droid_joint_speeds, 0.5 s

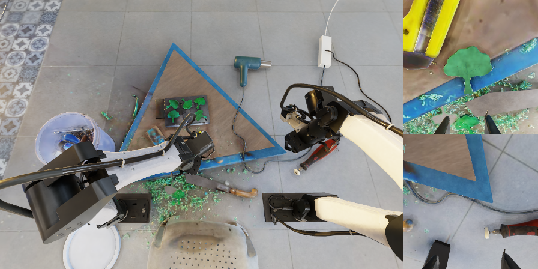R joints 2 82 50 -59 0 -24, 219 -302 144, -1 0 -100, 44 -90 -1, 51. L joints -55 103 49 -35 1 -37, 158 79 60, 2 -3 -100, -32 -95 2, 28. Camera 53 28 755, 31 -1 -95, -1 -100 0

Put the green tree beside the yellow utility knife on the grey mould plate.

[0.00, 0.00, 0.00, 0.00, 0.00, 0.00, 0.44, -0.01, 0.28, 0.00, 0.19, 0.01, -0.01, 0.70]
